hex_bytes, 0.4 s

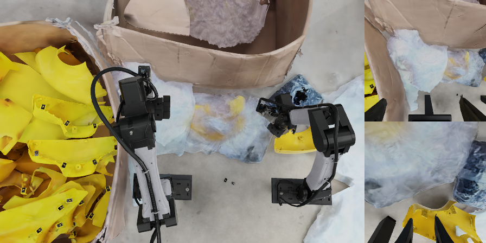R 403 1333 200, 0 100 -1, 67 1 74, 26. L -103 886 213, 3 88 48, 100 -1 -3, 92. Camera 1504, 0 99 17, 100 0 0

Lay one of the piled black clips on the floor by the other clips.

80AAF480C7FA7EF88FB90800800800800800800000
